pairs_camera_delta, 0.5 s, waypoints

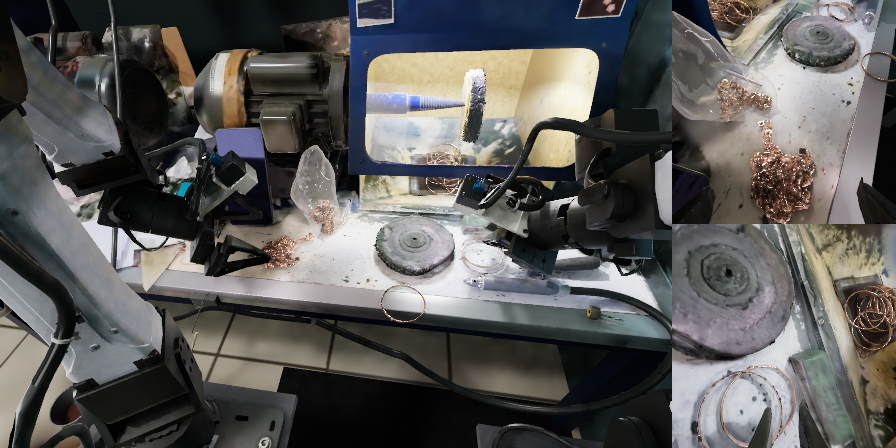R 227 15 511, -28 11 95, 40 -89 22, 15. L -117 16 529, 84 22 50, 25 65 -71, 92. Camera 430, -9 -71 -70

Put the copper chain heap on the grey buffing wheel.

R: position x=+0 y=+0 z=+0 rotation rx=+0.0 ry=+0.2 rz=+0.0 grip=-1 | L: position x=+22 y=+21 z=+16 rotation rx=-2.3 ry=+0.5 rz=-0.4 grip=-5
